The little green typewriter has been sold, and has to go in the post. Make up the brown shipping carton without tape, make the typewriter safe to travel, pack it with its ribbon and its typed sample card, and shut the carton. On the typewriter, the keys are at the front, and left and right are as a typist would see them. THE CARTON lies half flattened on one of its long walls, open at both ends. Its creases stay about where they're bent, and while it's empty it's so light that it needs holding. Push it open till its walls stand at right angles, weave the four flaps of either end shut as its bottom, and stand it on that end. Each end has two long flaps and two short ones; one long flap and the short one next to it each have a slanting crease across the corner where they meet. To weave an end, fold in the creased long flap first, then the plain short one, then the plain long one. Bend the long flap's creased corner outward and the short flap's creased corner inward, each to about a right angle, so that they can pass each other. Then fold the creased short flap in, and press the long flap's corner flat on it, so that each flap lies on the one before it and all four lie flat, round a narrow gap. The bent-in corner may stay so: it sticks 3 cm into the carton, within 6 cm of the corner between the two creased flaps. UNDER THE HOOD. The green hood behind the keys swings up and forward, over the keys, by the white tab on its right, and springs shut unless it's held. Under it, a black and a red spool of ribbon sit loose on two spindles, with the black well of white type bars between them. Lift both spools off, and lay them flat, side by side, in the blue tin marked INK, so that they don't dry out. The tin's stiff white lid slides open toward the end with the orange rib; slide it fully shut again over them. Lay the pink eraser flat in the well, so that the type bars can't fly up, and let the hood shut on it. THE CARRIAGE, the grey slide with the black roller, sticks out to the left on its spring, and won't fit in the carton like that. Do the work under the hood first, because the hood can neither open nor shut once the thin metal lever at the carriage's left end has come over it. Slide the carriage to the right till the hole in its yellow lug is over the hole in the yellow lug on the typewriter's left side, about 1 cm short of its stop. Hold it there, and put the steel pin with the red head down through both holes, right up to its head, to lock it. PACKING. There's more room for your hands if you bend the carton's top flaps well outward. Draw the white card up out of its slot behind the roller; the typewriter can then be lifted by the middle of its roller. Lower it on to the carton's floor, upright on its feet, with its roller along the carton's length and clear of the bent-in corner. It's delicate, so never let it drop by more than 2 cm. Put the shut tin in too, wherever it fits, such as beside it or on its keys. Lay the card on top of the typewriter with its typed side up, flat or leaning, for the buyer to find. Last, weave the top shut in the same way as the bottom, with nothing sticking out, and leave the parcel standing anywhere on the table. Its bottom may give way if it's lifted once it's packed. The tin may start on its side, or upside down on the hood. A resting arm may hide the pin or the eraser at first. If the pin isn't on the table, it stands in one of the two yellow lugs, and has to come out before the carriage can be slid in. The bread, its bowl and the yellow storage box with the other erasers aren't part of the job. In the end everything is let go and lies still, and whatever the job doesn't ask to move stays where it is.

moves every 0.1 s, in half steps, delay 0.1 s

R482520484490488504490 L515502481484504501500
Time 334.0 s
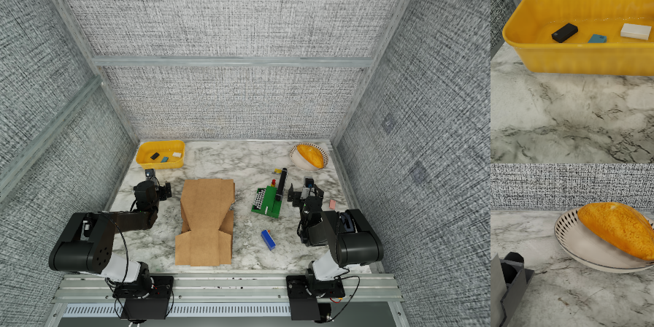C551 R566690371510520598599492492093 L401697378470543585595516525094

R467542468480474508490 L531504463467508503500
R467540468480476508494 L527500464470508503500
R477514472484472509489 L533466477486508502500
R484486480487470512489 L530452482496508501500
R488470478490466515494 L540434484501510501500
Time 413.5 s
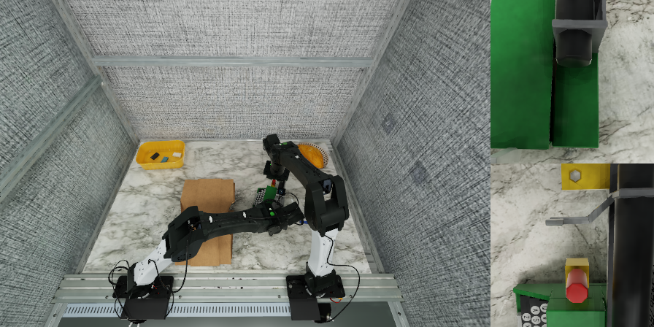C551 R537692382504597524596503472025 L534702344516580558596500473032

R499504501
R500504500
hold
hold
hold
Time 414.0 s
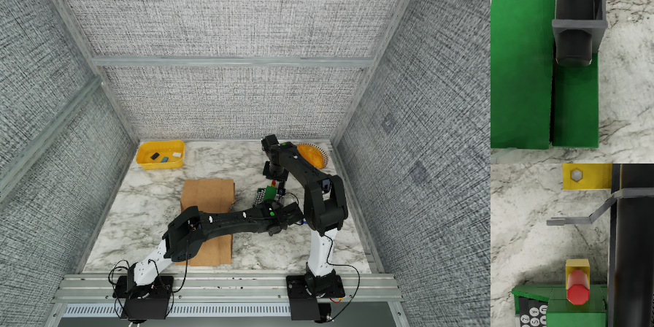C551 R537693382506597524596501472025 L534702344516580558596500473032

hold
hold
hold
R497510511503500500500
R497520523507502502500
R498532524506502503500
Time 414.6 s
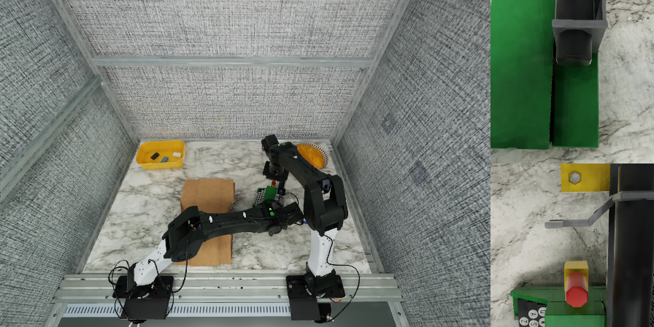C551 R537694383506597525596501472025 L534702344516580558596500473032

R501536521
R502532517
R502520514
R501516510501500501500
R504514507
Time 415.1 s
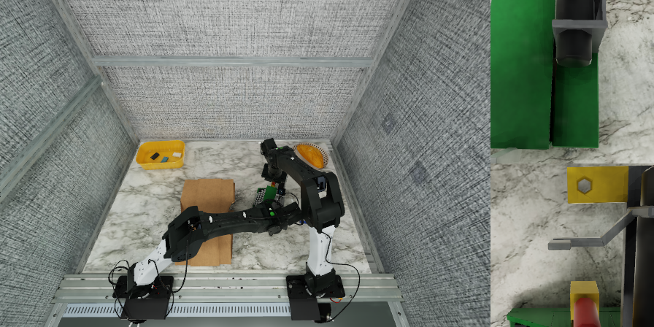C551 R536700385506596526596501472025 L534702344516580558596500473032

R504518504
R506518500497500500500
R506520500
R507516502
R506510503
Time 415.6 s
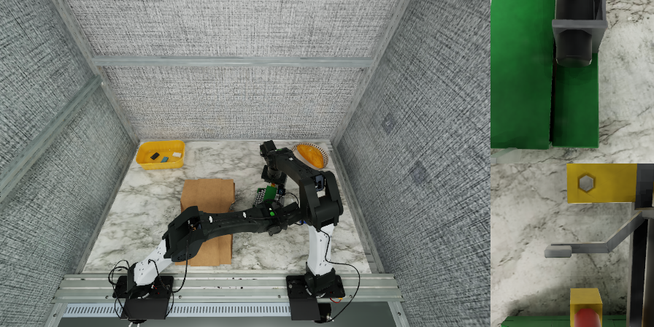C551 R536703384507597524596500472025 L534702344516580558596500473032

R506504503
R506500503
R506500503
R506500503
R506502500
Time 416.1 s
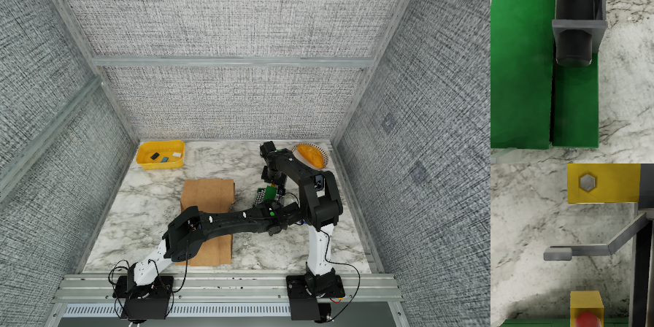C551 R536704385507597525596500473025 L534702344516580558596500473032

R504502502
hold
hold
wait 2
R500500500499500501495
R500500500499500501495
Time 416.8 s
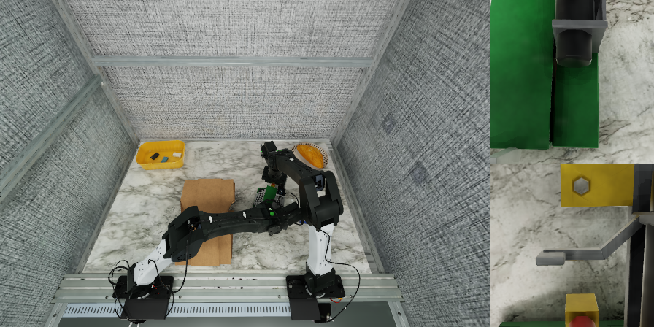C551 R537704385507597525596500472024 L534702344516580558596500473032

R497498500499500501495
R497498500500500500495
R497496500500500500495
R497496500500500500495
R497496500500500500495
